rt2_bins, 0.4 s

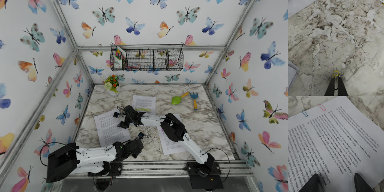R 318 255 15, 12 76 -64, 99 -14 2, 60. L 132 113 30, 45 -30 -84, -63 -78 -6, 7. Camera -123 67 890, 63 -1 -78, -1 -100 0

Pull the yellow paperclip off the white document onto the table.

0 128 128 128 128 128 128 95 124 93 126 124 119 140 246
